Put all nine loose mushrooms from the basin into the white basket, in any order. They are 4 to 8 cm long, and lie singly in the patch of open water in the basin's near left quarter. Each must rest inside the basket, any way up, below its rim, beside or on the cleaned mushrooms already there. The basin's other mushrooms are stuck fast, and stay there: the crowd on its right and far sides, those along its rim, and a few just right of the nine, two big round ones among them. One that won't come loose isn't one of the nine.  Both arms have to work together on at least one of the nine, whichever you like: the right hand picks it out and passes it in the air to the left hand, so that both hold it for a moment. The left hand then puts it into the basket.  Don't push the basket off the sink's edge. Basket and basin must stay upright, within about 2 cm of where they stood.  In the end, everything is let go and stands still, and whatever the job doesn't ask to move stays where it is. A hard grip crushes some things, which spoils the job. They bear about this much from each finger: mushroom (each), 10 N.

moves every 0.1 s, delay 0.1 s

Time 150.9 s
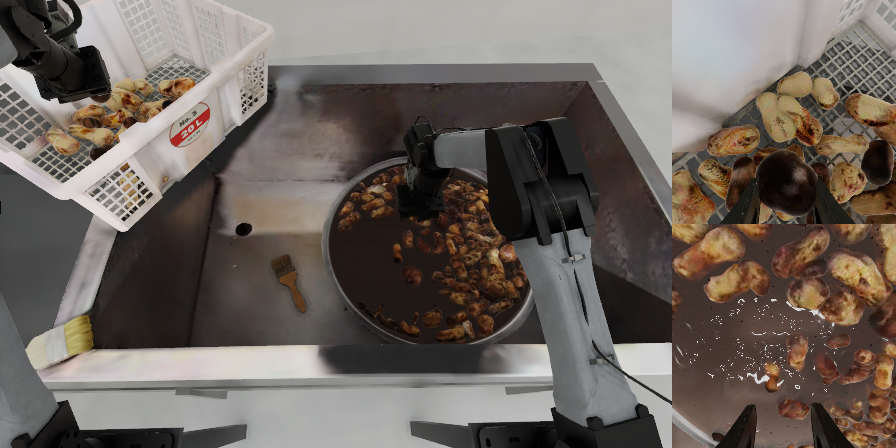C562 R547687350497600498600503502038 L390619385487584553595496530035

R506519498500499496500 L500510519503503500500
R504515500 L501506516504503500500
R503514502 L501502517504503500500
R502514503 L501502518504503500500
R502513504 L502505515503503500500
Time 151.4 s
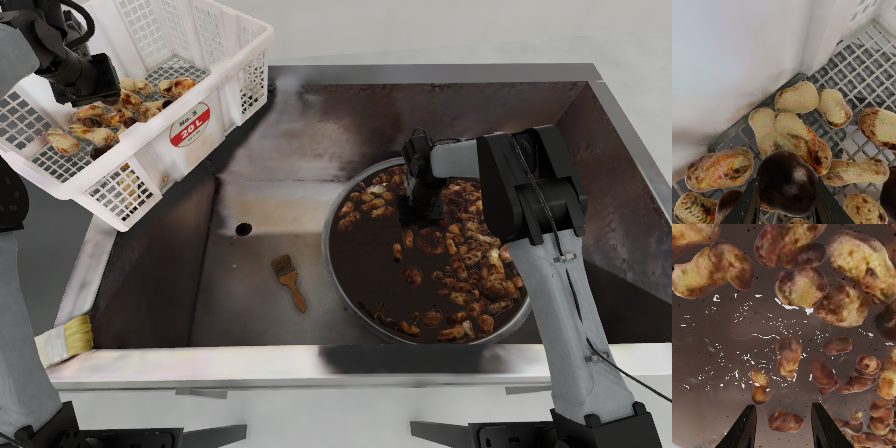C562 R549693348500600496600500503038 L389626390487583553596497529035

R501510506 L503507511502503499500
R501508508 L503509510501503499500
R501507509 L502511511501503499500
R501508508 L503514510500503499500
R500508507 L503516508500503499500
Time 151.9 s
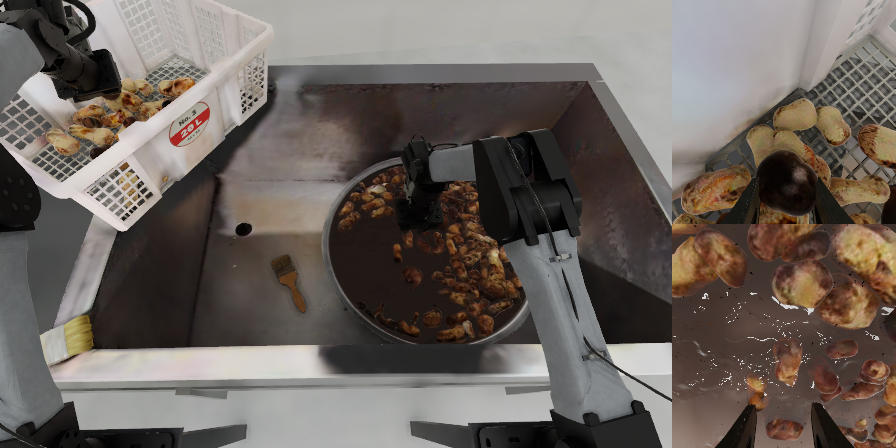C562 R549696348500600496600500503038 L388626394486582556596496529035

R500507507 L504515504499503499500
R501505507 L505515502498503499500
R501503508 L505515502498503499500
R501503508 L505515502498503499500
R500503508 L506514502498503499500
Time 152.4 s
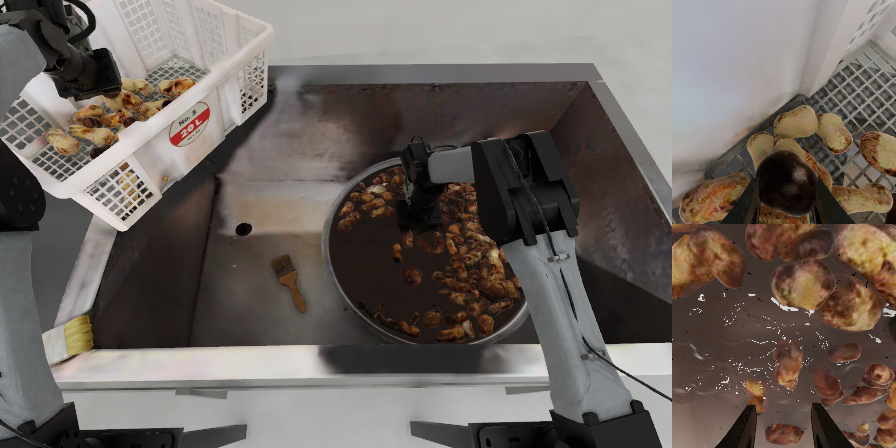C562 R549697348500600496600500503038 L388626395486581557596496529035

R500503505 L506514502498503499500
R501502502 L506514500498503498500
L506513499498503498500
L505512499498502498500
L505512498498502498500
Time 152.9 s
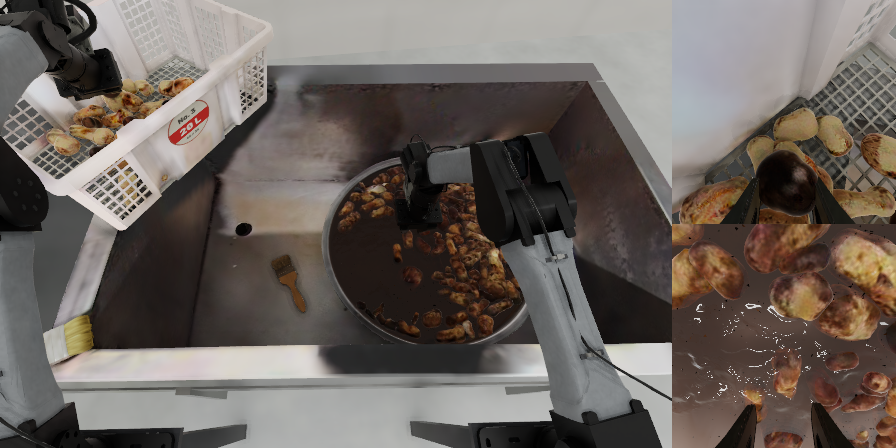C562 R549697349501600498600499503038 L387627396486581557596497528035

L505511499498501498500
L505512498498501498500
L505511499498501498500
R501509503500502500500 L505511498498501498519
R502517505500504500500 L505511498498501498519
R502524502499504500500 L505508498499501498510
